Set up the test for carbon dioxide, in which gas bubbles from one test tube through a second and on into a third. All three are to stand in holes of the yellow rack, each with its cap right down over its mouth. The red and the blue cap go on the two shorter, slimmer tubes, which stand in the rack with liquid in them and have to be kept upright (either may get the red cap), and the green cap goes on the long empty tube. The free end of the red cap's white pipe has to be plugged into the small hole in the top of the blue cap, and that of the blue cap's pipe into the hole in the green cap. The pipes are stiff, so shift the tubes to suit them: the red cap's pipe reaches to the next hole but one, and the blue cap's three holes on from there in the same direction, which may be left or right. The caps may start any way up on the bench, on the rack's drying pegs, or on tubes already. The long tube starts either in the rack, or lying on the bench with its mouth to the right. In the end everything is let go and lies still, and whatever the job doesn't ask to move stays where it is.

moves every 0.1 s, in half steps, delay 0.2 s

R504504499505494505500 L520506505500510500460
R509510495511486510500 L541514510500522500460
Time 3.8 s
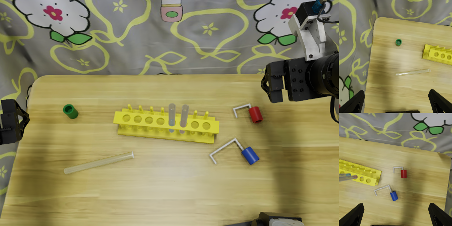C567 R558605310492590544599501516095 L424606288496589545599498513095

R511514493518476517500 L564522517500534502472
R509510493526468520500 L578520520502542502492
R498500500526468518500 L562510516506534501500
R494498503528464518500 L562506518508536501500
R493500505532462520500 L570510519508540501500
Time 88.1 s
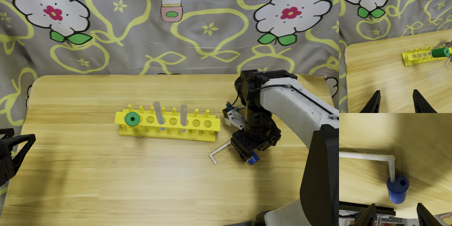C567 R558670288517593466587502550061 L431614284533564570594484470049

R503526506505498505500
R503518508505500505500
R503516510506500503500
R501518508506500503500
R501520504
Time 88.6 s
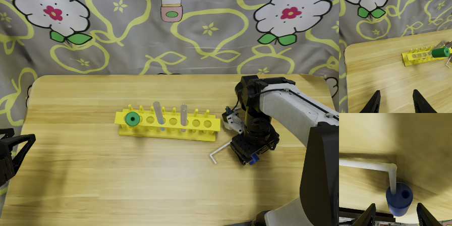C567 R559674287516593467586503551061 L431614284533564570594484470049

R501518504
R501512508
R503508510
R503504510
R501504508
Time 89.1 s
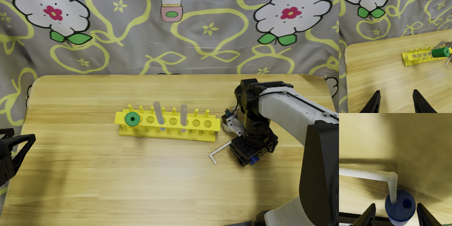C567 R559677286516593467586503551061 L431614284533564570594484470049

R501502506
R501502506
R501502506
R499502504
hold
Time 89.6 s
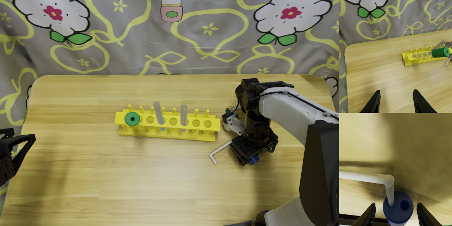C567 R559677287516594468586503551061 L431614284533564570594484470049

hold
hold
hold
R500500500500500500460
R500500500500500500460
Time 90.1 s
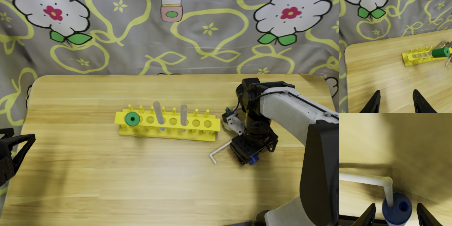C567 R559677287515594469586503551061 L431614285533563570594484470049

R500500500500500500460
R500500500500500500469
R500500498500500500469
R500500498500500500469
R500490500 L512508504506506501500
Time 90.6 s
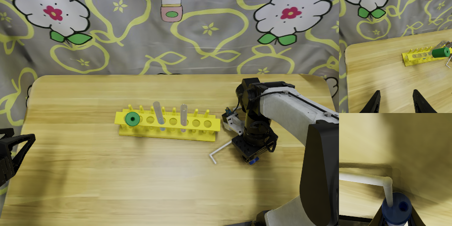C567 R559677287515594469586503551032 L431614285532564570594485470049

R500480500 L523518509512514504500
R502464500502500502490 L541532513522524505500
R504448503 L556538520528534504500
R513442510513498506490 L563538525534538504500
R518442515521498511490 L563532529539540507500
R534442517528498516490 L563530529541542508500
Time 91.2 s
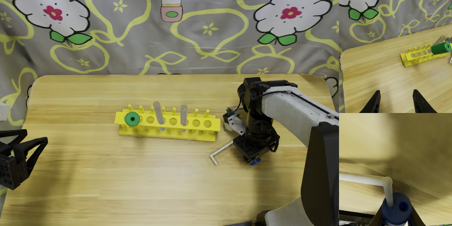C567 R560675287514594468586504551032 L436620286537560571591490461049

R542442518532496518490 L563526531543542508500
R549440523537494523490 L563526531543542508500
R549436527541490526490 L563526529543542508500
R544432534545488526490 L559524526543540508500
R539426541549486527490 L559522526543540508500
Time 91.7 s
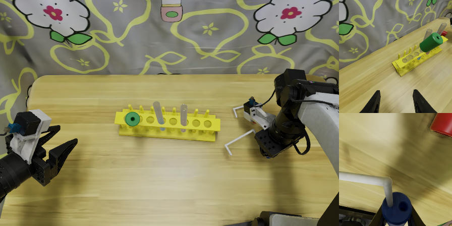C567 R569665290504599486588504548032 L447630290552548571579504439049

R530414550553484527490 L557524524542540506500
R523406552555484527490 L558526522540538505500
R510400550555484527490 L556524522538538505500
R496396548555486527490 L556522520538536505500
R478394543555488527490 L556520522539536507500
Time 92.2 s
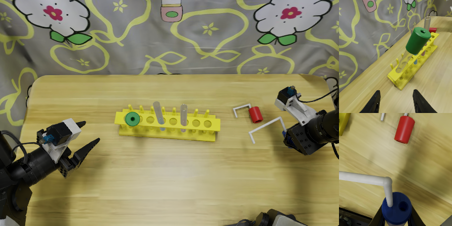C567 R579652295487598512587505550032 L457637295566536566563522426049

R466392542557488528490 L558520520539536507500
R455392538557490528490 L543508512530528504500
R447390535557492530490 L528500504522518501500
R458414529543494522490 L517494496514512500500
R458418527542496520490 L515500492506508499500
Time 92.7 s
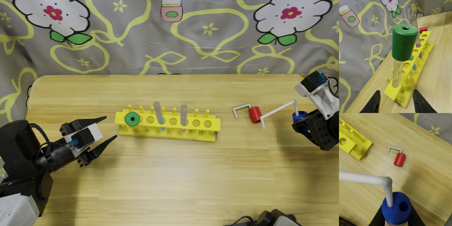C567 R576637301471588538584504554032 L465642300576528559548538421049

R460424525540496517490 L514506488501508496500
R461424523540498517490 L514508488499508496500
R471438520532498514490 L511508489497506496500
R477446519528500514490 L507506493
R482452518524500513490 L504504497
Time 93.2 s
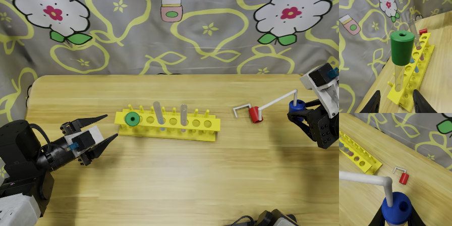C567 R569626303460575553582503557032 L467641300577525558545543422049

R484452516525500511490
R484454514525500509490
R486456514523500509490
R486458512523500509490
R488458513521500509490
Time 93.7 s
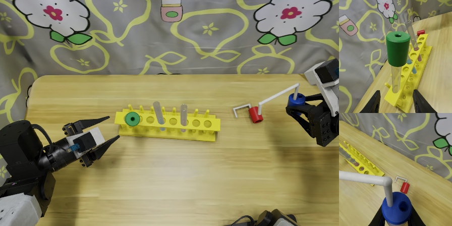C567 R567621304456567559581503558032 L467641299579524557544542421049

R488458513521500509490
R490464511517500506490
R493468509516502504490
R495472507514502502490
R495474507512502502490
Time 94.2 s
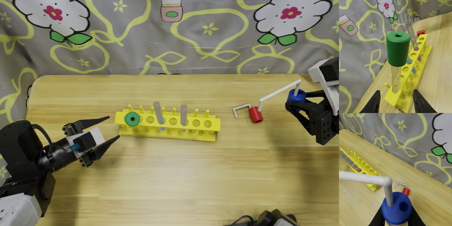C567 R565618305453562563581503558032 L468641299579524557545542421049

R495476507512500502490
R495476507512500502490
R495480505510500501490
R497484504508500501490
R498492502
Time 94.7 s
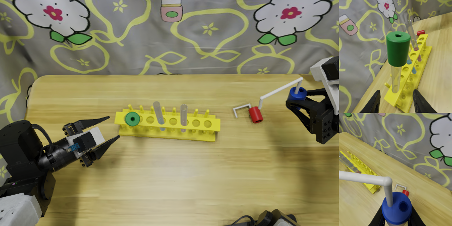C567 R565616306453560565582502557032 L468641299579524557545541421049

hold
hold
hold
hold
L505502505
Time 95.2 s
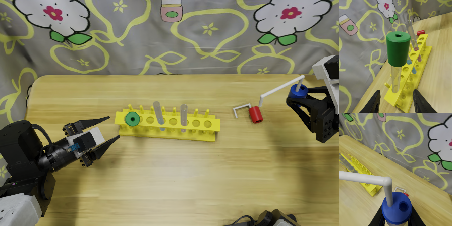C567 R564615306453558567582501558032 L468641299579524557545541421049

L513504508
L526508520
L529510528
L521504527504496503500
L512500528506492503500
L510496528508492503500
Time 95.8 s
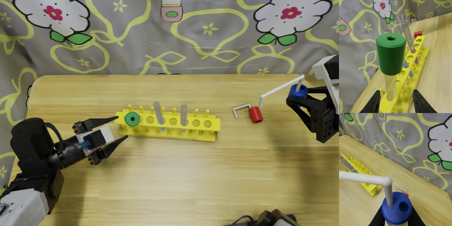C567 R564615306453558567582501558032 L473644300580525554542539418049

L511498526506494503500
L509500523506494503500
L503496521506494503500
L505494521506494501500
L505492523506496501500
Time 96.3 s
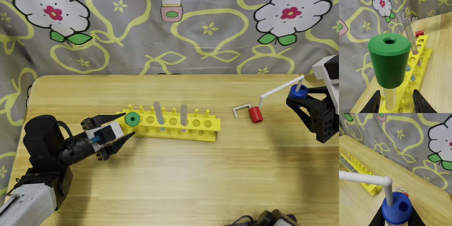C567 R564615306453558567582501558032 L476646303580526555543540419049

L507494523506496501500
L505492521506496501500
L501486520508496501500
L498484518508496501500
L496484518508496501500
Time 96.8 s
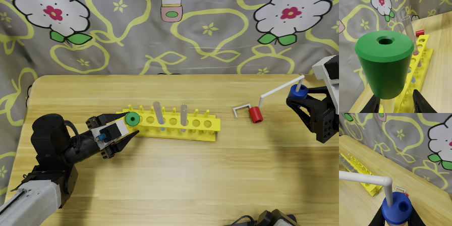C567 R564615306453558567582501558032 L479647304580526554543539418049

L496484516508496501500
L496484516508496501500
L496486514506496501500
L497488510
L499492506
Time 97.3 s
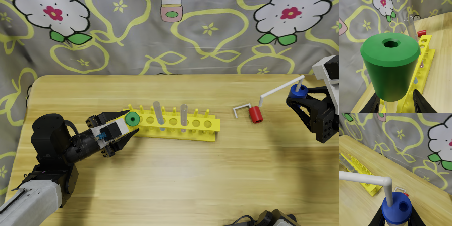C567 R564615306453558567582501558032 L478646305579525556544540420049

L500496502
hold
hold
L500498500502500500460
L500498500502500500460
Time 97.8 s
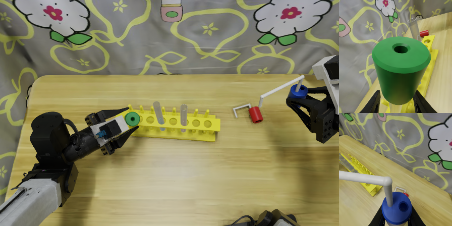C567 R564615306453558567582501558032 L478645306578525557545541421049

L500498500502500500471
L500502498500502500482
L500502498500502500482
L500502498500502500482
L498498502493498495490
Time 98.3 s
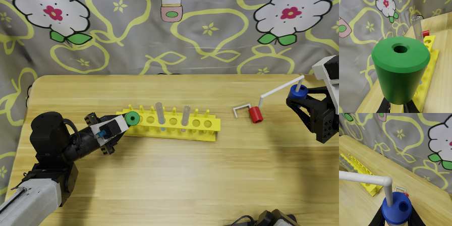C567 R564615306453558567582501558032 L478645307578524558545542421020

L495494507487494490490
L490488513476490483490
L487484519469486478490
L485480522463482473490
L481480524462480471490
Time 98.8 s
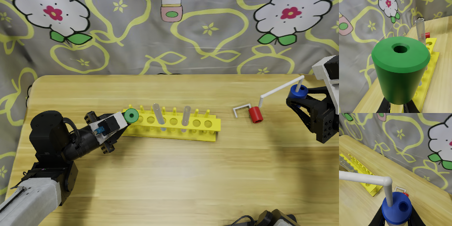C567 R564615306453558567582501557032 L478644308578524558548536420020

L479480523460478468490
L476480525460478468490
L482486518471482478490
L487492510480488485490
L489498505489492492490
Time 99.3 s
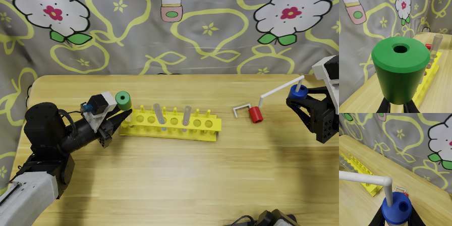C567 R564615306453558567582501557032 L476640312576524561561510421020

L492498503493496495490
L494496503
L494496501
L494496501
L496496501
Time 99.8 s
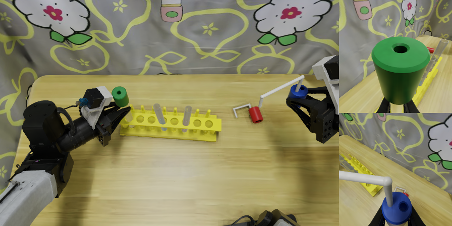C567 R564615306453558567582501557032 L475640312575524562564501423020

L498496500
L500494500
L500494500
L502494500
L502496498
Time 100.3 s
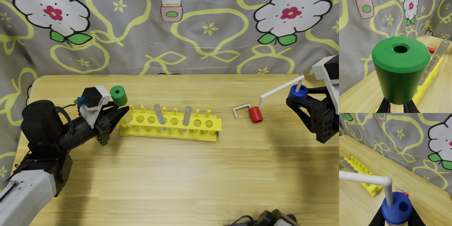C567 R564615306453558567582501557032 L474641313574525562564500423020

L502496498
hold
hold
hold
hold
hold
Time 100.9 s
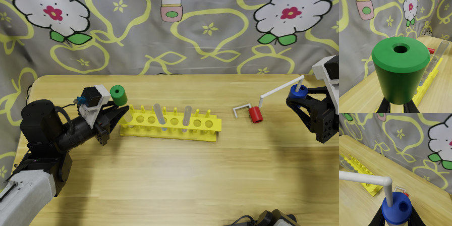C567 R564615306453558567582501557032 L474640313574524562564501423020

L502506500
L502512500498500500490
L502516502
L502522500
L502528500
L502534500
L502532498
L503528496
L503524496
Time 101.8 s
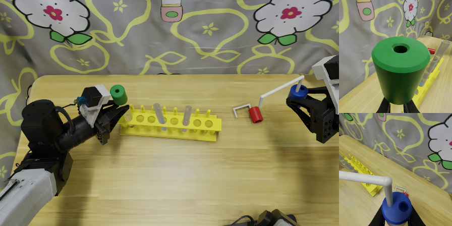C567 R564615306453558567582501557032 L474640313574524563564502423020

L503524496
L503524496
L501524496494498499490
L501522496494498499490
L500514498
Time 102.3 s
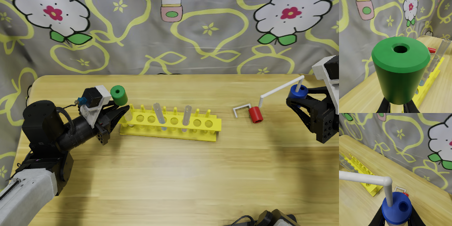C567 R564615306453558567582501557032 L474641313574524563564502423020

L500506500
L500504500
L500506500
L500504500
L500504500
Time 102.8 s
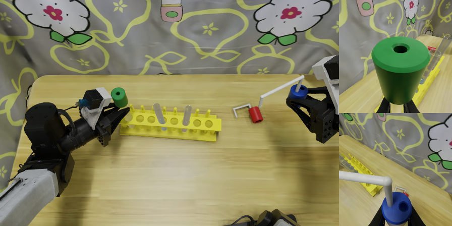C567 R564615306453558567582501557032 L474643313574524563565500424020

L500504500
L500504500
L500504500
L500504500
L500504500
L498504498
L498504500
L498504500
L500504500
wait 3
L498504500498500500527
L500504500498500500527
L500502500498500500522
L500494500
L500488500
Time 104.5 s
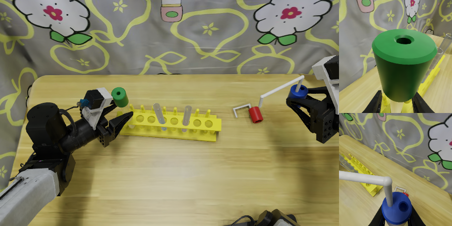C567 R564615306453558567582501557032 L474645313574526563565498424045

L500488500
R488502502 L493486493
R475504503502504500490 L484482486
R459504505504510501490 L470478470
R449500507506512501490 L455476458
R448496513508518501490 L454478450
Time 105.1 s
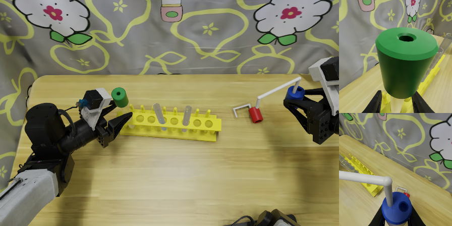C567 R562616305453558566582501557032 L473644312573526563566498425045

R453496520510522503490 L460482448502508500500
R454498526510526503490 L468486449494504501500
R454494528512528504490 L472488452488498500500
R455488532512530504490 L472482456484494502500
R459486533514532504490 L469474462484490502500
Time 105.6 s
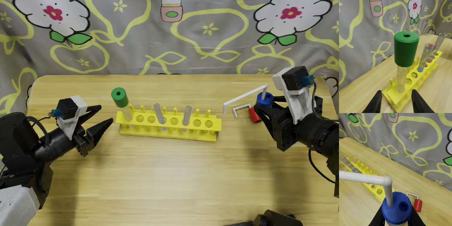C567 R547619304455556569584500555032 L462639306570526566568500427045

R465482536515534506490 L466468467482488502500
R467482536515536506490 L464466469480486501500
R465480536517536506490 L460466468477482503500
R463476535519536507490 L458468468475480503500
R463476535519538507490 L456466464475480505500
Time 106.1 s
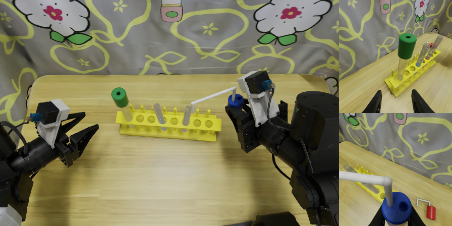C567 R533621304459555573587500549032 L455633300564533570575495434045

R461474535521538509490 L454464464475478505500
R457472535521538509490 L453462459473478505500
R455476534521538511490 L453460457471476504500
R455474534523538511490 L449458455469474504500
R455470532522538513490 L448458451469474504500
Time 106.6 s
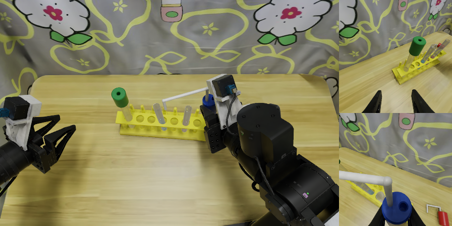C567 R520623305467552579591497541032 L445625295551544574584490447045

R458466531524536515490 L446458448467472504500
R458460529524534517490 L445462446463472503500
R472452527524528519490 L463478457470480500500
R466448526524526519490 L486496468478490499500
R458448525524526519490 L503510476484498496500
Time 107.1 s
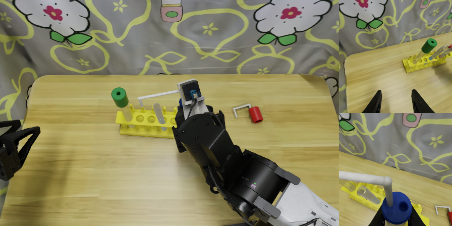C567 R509628307478550583595493529032 L432613288534557575594488467045

R444454523522524519490 L506508487490500497500
R447458521520524519490 L503500492
R465456518520522519490 L501496496
R472456516520520519490 L501494496
R474458515518520518490 L500494498
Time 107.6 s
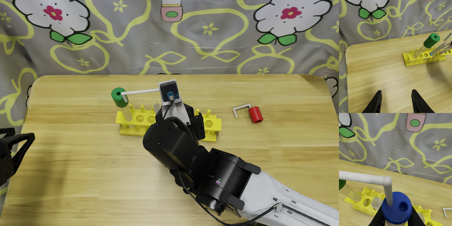C567 R501628308484546587597493521032 L431614285532563571594485471045

R472462516516518516490 L498494500
R474462515516516514490
R480466513516514514490
R480470512514514514490
R479472509514512514490
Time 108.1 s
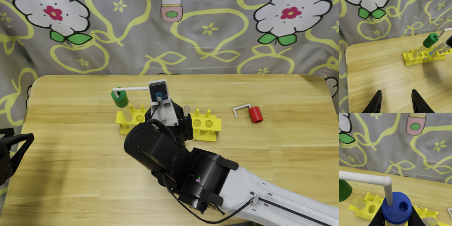C567 R497628309489543590599494515032 L431614285532563570594485471045

R477474509514512514490
R483474508512510514490
R487474508511510511490
R489474507509508511490
R489472507509506509490
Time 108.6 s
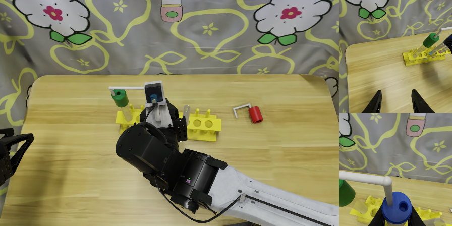C567 R495628310491540591599496512032 L431614285532563570594485471045

R491472507509506509490
R491472507509506509490
R491476505509506509490
R496482503507504507490
R498490502503502504490
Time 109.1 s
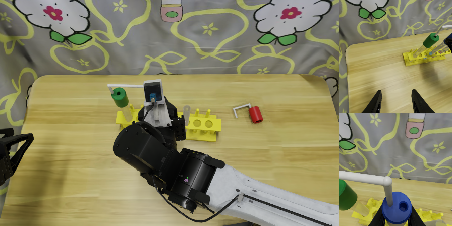C567 R494626310491538592599498510032 L431614285532563570594485471045

R500496502
hold
hold
hold
hold
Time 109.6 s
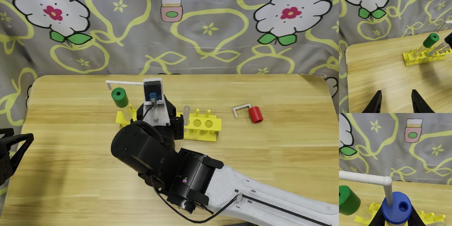C567 R493625311492536593600500509032 L431614285532563570594485471045

R500504500502500500490
R500508498504500501490
R502512498
R504522497
R504524497501500494490
R505522495499498494490
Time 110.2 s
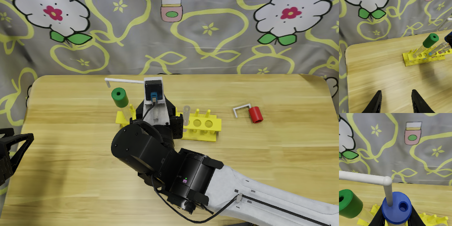C567 R493624311491534594600503508032 L431613285532563570594485471045

R505520495499498492490
R505520495499498492490
R505524495499498492490
R505530495497498492490
R505532495497498492490
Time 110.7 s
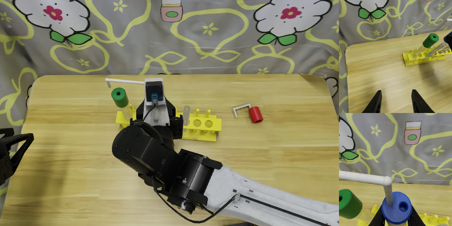C567 R493624311491533594600504508032 L431613285532563570594485471045

R503530496
R503524496
R501518496
R501512496
R503512496
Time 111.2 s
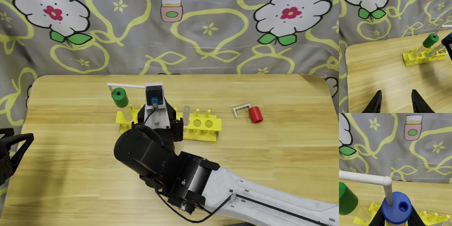C567 R493628311492534594600502508032 L431613285532563570594485471045

R503512496
R503514496
R502512498
R502508498
hold
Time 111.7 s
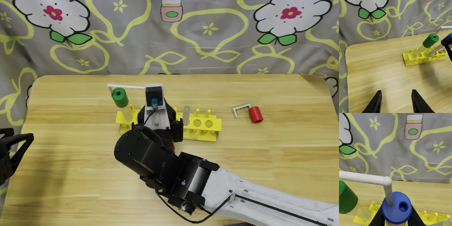C567 R493629311492534594600501508032 L431613285532563570594485471045

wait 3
R504500501
R508500501
R512498504
R513494506
R516494504
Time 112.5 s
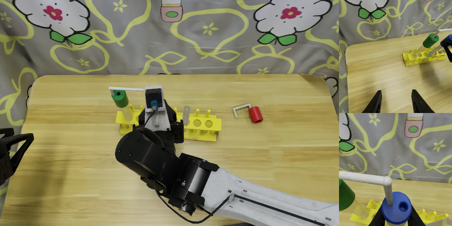C567 R494630310492534594600499509032 L431613285532563570594485471045

R518494504
R514494504
R510494503
R506494503
R506496503
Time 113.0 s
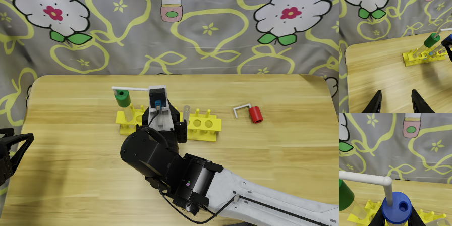C567 R495630311492534594600499509032 L431613285532563570594485471045

R506496503
R506496503
R504496501
R502496500
hold
hold
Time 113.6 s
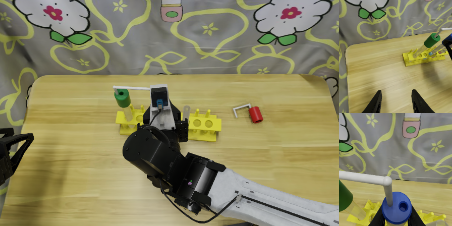C567 R496630311491534594600500509032 L431613285532563570594485470045

hold
hold
hold
hold
R504498503
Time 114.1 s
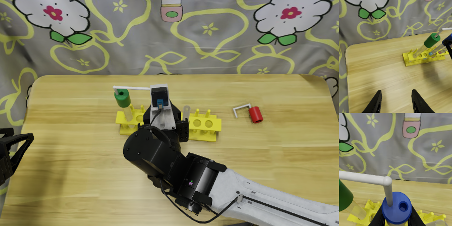C567 R496630311491534593600500510032 L431613285532563570594485470045

R508496503
R510496503
R512498504502498502490
R508502503
hold
R494496501
R492494501
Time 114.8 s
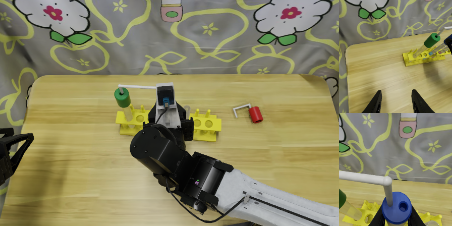C567 R499630312491535593600500509032 L431613285532563570594485470045

R494494501
R494496501
R496498499
hold
hold
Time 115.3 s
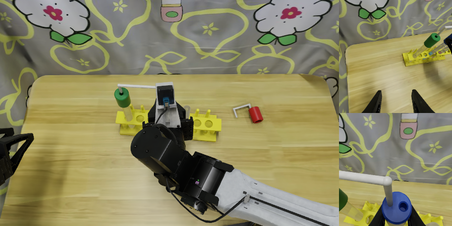C567 R498629312490534594600501510032 L431613285532563570594485470045

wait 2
R500508500
R500514500
R500514500
R500518500
R498520502
